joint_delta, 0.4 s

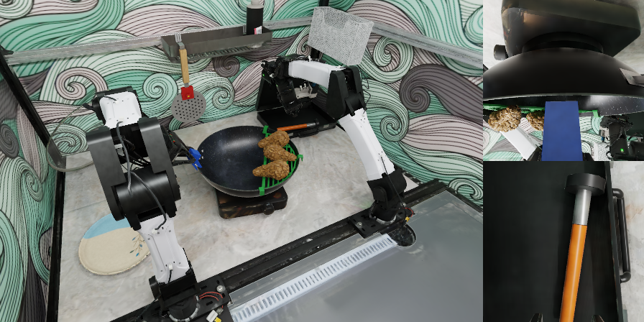R joints 9 140 134 -79 29 110, 503 -309 112, 18 -47 -87, -95 14 -27, 30. L joints 1 88 79 -79 46 -92, 272 186 217, 3 -73 -69, 100 4 0, 24. Camera -291 292 665, 70 -32 -64, -42 -91 -1

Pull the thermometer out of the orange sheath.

R484534504489561564499 L500500500500500500476
